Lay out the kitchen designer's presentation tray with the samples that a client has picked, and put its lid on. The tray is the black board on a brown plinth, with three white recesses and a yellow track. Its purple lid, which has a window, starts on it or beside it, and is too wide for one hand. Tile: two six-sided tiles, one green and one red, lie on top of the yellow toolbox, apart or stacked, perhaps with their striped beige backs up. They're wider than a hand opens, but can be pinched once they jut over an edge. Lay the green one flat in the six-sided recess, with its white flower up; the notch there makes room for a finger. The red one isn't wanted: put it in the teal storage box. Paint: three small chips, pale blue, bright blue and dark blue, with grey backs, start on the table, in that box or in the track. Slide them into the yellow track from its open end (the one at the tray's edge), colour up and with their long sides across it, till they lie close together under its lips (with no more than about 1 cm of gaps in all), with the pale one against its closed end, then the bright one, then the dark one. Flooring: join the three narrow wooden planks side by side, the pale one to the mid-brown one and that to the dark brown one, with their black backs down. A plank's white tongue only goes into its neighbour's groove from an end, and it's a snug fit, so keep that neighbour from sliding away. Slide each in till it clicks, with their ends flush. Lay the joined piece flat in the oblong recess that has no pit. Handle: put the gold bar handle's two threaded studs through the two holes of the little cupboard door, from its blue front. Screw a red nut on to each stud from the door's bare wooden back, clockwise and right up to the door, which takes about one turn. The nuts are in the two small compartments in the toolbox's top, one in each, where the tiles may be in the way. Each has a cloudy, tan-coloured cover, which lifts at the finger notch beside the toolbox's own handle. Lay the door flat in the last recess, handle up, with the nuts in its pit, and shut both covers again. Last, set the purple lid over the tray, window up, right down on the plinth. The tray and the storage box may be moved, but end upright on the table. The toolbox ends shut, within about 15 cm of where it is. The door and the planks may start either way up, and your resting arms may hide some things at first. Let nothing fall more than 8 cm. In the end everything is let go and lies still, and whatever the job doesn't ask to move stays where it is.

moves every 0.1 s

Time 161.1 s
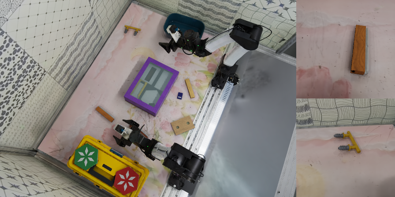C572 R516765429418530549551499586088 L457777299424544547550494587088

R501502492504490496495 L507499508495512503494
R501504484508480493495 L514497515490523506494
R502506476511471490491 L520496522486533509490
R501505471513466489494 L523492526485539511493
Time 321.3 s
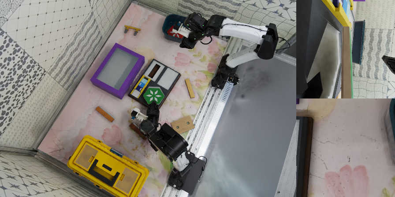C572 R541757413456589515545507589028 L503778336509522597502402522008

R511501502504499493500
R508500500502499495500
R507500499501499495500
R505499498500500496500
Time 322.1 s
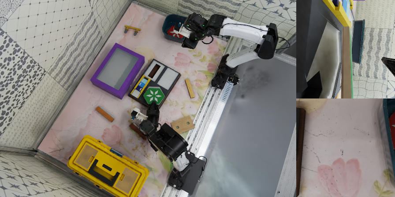C572 R544757413462591518544501590028 L503778336509521597502402521008

hold
hold
hold
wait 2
L500504502
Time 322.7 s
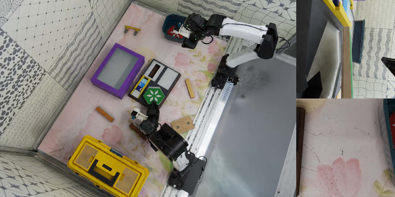C572 R544757413463591517544501590028 L503779336509522597501402522008

L499506503
L500508505
L500504507
L500502505
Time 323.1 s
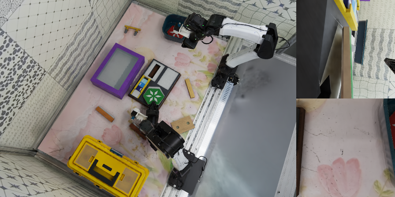C572 R544757413463591517544501590028 L503781337509522597501402522008

L500501503
L500501502
L500501502
L501500502
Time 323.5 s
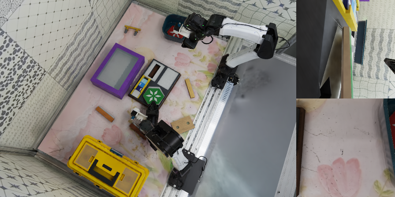C572 R544757413463591517544501590028 L503781337509521597502402521008

L501500502
hold
hold
hold
